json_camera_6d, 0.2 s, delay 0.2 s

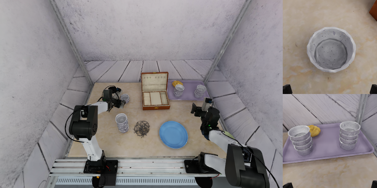R 418 81 825, 15 -54 83, 99 11 -11, 92. L -177 57 965, 33 -7 94, 90 32 -29, 91. Camera 851, -1 -65 -76
{"right": {"position": [0.418, 0.081, 0.825], "rotation": [0.036, -0.832, -0.553, 0.988, 0.114, -0.108], "gripper": 0.092}, "left": {"position": [-0.177, 0.057, 0.965], "rotation": [0.278, -0.947, -0.163, 0.903, 0.315, -0.293], "gripper": 0.091}}

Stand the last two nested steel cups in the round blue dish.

{"right": {"position": [0.418, 0.081, 0.825], "rotation": [0.035, -0.832, -0.553, 0.988, 0.113, -0.107], "gripper": 0.092}, "left": {"position": [-0.170, 0.058, 0.987], "rotation": [0.280, -0.946, -0.166, 0.903, 0.318, -0.290], "gripper": 0.092}}
